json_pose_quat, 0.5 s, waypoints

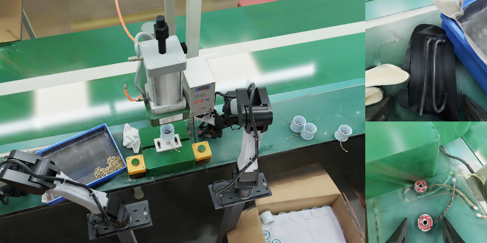R 303 -158 16, 24 69 -68, 94 -35 -2, 42. L 251 591 14, 61 -21 -77, -33 -95 0, 87. Camera -453 118 1215, 56 -14 -82, -25 -97 0
{"right": {"position": [0.303, -0.158, 0.016], "rotation": [0.233, -0.756, -0.520, -0.322], "gripper": 0.042}, "left": {"position": [0.251, 0.591, 0.014], "rotation": [0.056, 0.927, -0.155, 0.337], "gripper": 0.087}}

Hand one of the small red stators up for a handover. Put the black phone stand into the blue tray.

{"right": {"position": [0.303, -0.158, 0.015], "rotation": [0.232, -0.756, -0.520, -0.322], "gripper": 0.037}, "left": {"position": [0.254, 0.589, 0.014], "rotation": [0.057, 0.926, -0.156, 0.338], "gripper": 0.082}}
